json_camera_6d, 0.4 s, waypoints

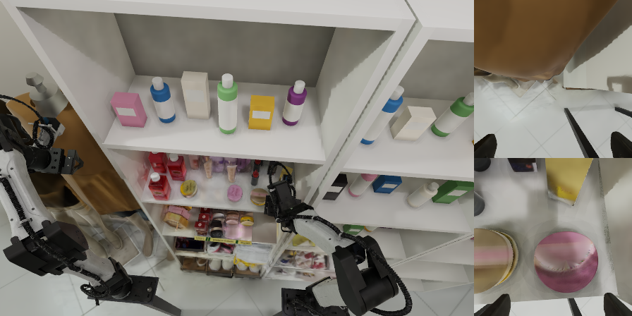R 163 171 975, 6 0 100, 99 12 -6, 76. L -508 13 770, 4 11 99, 100 7 -5, 94. Camera 1315, 2 -57 -82
{"right": {"position": [0.163, 0.171, 0.975], "rotation": [0.124, -0.992, -0.006, 0.990, 0.124, -0.063], "gripper": 0.076}, "left": {"position": [-0.508, 0.013, 0.770], "rotation": [0.077, -0.991, 0.111, 0.996, 0.072, -0.047], "gripper": 0.094}}

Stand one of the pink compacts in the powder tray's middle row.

{"right": {"position": [0.174, 0.161, 1.022], "rotation": [0.140, -0.990, -0.007, 0.987, 0.140, -0.075], "gripper": 0.077}, "left": {"position": [-0.508, 0.013, 0.769], "rotation": [0.077, -0.991, 0.110, 0.996, 0.072, -0.047], "gripper": 0.094}}
